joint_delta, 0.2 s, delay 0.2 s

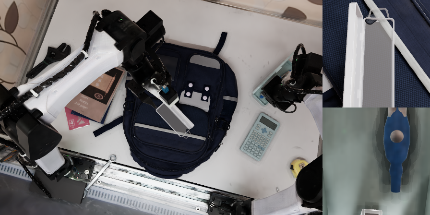R joints -5 118 82 -45 -3 28, 411 -328 20, 15 5 -99, -53 -84 -12, 22. L joints -29 115 104 -83 40 95, 275 33 175, -35 -54 -77, -84 54 1, 54. Camera 154 1 749, 16 4 -99, 24 -97 0

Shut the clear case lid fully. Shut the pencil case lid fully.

R454458600372491456499 L500500500500500500501
